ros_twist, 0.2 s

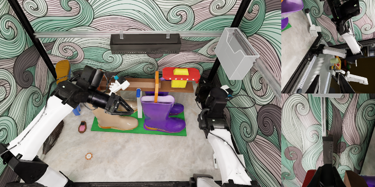R 397 -332 353, 100 -6 -3, -3 1 -100, 19. L 206 -7 383, -22 -90 -37, -43 -25 86, 33. Camera -127 -56 888, 64 1 -77, 0 -100 -1

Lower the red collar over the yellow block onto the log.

right_twist: {linear: {x: 0.001, y: 0.000, z: -0.069}, angular: {x: -0.03, y: -0.01, z: 0.02}}
right_gripper: {position: 0.000}
left_twist: {linear: {x: 0.000, y: 0.000, z: 0.000}, angular: {x: 0.00, y: 0.00, z: 0.00}}
left_gripper: {position: 0.034}
